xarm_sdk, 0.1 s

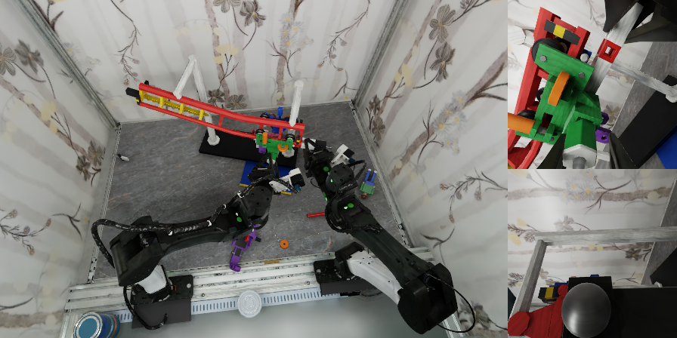R 331 -204 292, 98 21 0, 0 3 -100, 19. L 289 -84 284, 94 -34 -3, -17 -38 -91, 37. Camera -129 -4 961, 50 -3 -86, -10 -99 -2
right.set_servo_cartesian([330.6, -204.0, 291.9, -89.8, 1.7, -77.7])
right.set_gripper_position(170)
left.set_servo_cartesian([288.8, -84.0, 284.5, -91.9, -24.5, -108.8])
left.set_gripper_position(327)

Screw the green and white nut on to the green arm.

right.set_servo_cartesian([330.6, -204.0, 291.9, -89.8, 1.6, -77.7])
right.set_gripper_position(35)
left.set_servo_cartesian([287.9, -86.0, 291.0, -91.8, -59.6, -108.4])
left.set_gripper_position(334)
